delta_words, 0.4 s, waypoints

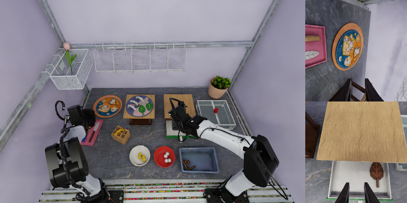R 145 737 468, 2 76 65, 100 -4 2, 24. L -372 746 540, -1 55 84, -2 -84 55, 22. Camera 887, -1 77 64, 100 1 0

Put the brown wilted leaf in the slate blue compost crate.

R right 52 down 20 near 13 tipnear 2 cw 3 tipleft 1 open 1 L right 0 tipaway 0 open 1
